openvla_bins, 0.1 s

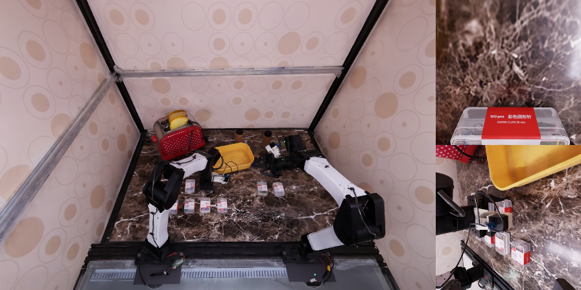R 186 106 817, -76 26 60, 63 52 58, 69. L -53 214 949, 3 64 77, 1 77 -64, 68. Camera 880, -1 -65 -76

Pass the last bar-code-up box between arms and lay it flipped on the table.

128 128 128 128 128 128 189 129 127 127 128 128 128 91
